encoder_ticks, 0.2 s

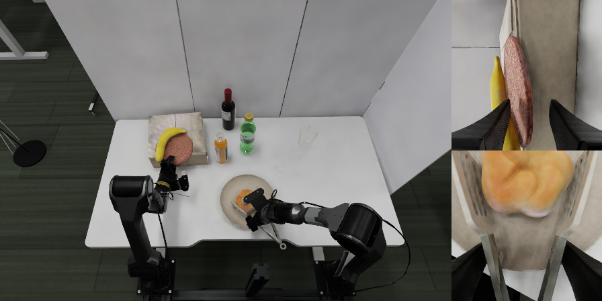R joints 58 101 -45 -17 29 37, 198 -58 46, 24 13 -96, 54 -84 2, 81. L joints 0 112 -25 4 -66 89, 402 289 87, 94 -7 -33, -33 2 -94, 43. Camera -133 43 1054, 52 3 -85, 2 -100 -2
2712,3197,1540,1857,2373,2469,81,2051,3328,1767,2098,1300,3059,43

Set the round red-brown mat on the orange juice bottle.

2702,3203,1540,1869,2362,2452,74,2051,3319,1761,2091,1297,3066,36
